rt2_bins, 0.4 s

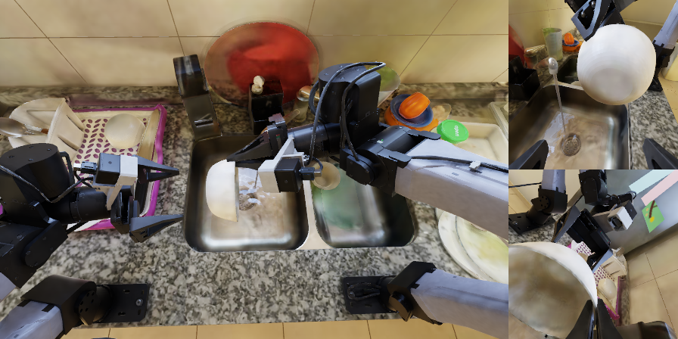R 218 11 384, -13 97 -20, 64 24 73, 4. L 183 125 325, 19 -95 -23, -97 -21 10, 89. Camera 51 -11 710, 42 -2 -91, -3 -100 1

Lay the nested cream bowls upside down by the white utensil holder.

0 128 131 131 131 126 132 255 126 120 133 117 118 119 3
